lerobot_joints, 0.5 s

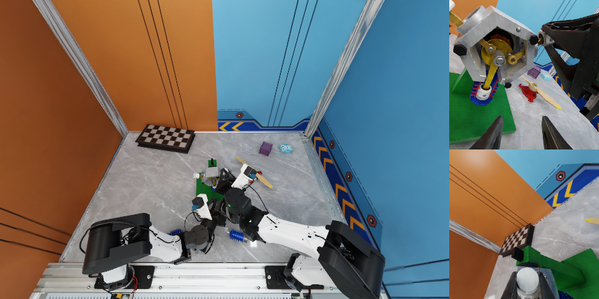R joints 52 78 34 36 39 53, 320 -61 209, 97 22 -13, 6 -67 -74, 21. L joints -73 107 33 73 -52 -33, 242 -36 125, 93 -37 -5, -30 -83 48, 43. Camera -54 -64 796, 64 1 -77, 0 -100 -1
{"right_j1.pos": 52.4, "right_j2.pos": 78.3, "right_j3.pos": 34.4, "right_j4.pos": 36.3, "right_j5.pos": 39.2, "right_j6.pos": 53.4, "right_grip.pos": 22, "left_j1.pos": -73.3, "left_j2.pos": 106.8, "left_j3.pos": 32.8, "left_j4.pos": 72.8, "left_j5.pos": -51.5, "left_j6.pos": -33.0, "left_grip.pos": 45}

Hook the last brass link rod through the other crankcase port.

{"right_j1.pos": 51.6, "right_j2.pos": 79.0, "right_j3.pos": 32.0, "right_j4.pos": 41.7, "right_j5.pos": 38.6, "right_j6.pos": 57.8, "right_grip.pos": 0, "left_j1.pos": -73.3, "left_j2.pos": 106.8, "left_j3.pos": 32.8, "left_j4.pos": 72.8, "left_j5.pos": -51.5, "left_j6.pos": -33.0, "left_grip.pos": 46}
